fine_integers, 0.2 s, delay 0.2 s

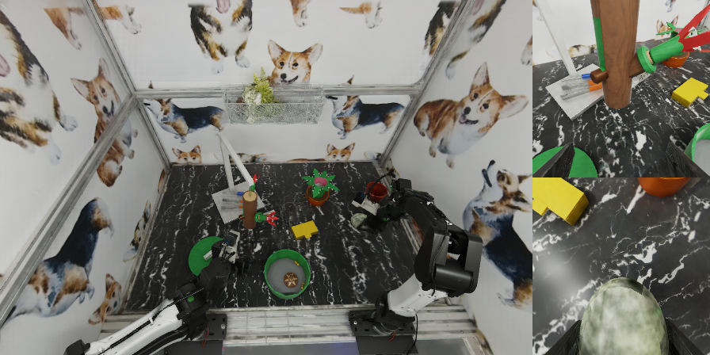R 324 -316 103, 25 40 -88, 80 -60 -4, 69. L 218 164 155, 89 -32 -32, -35 -93 -5, 83. Camera -129 70 893, 66 -1 -75, -2 -100 -1
32412,-31570,10308,-25288,-12534,-6021,6930,21807,16414,15550,23793,-4800,17244,8309

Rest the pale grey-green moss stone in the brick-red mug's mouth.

38509,-36127,12812,-26919,-9736,-6546,6334,20774,17766,14705,23693,-7594,14939,8272
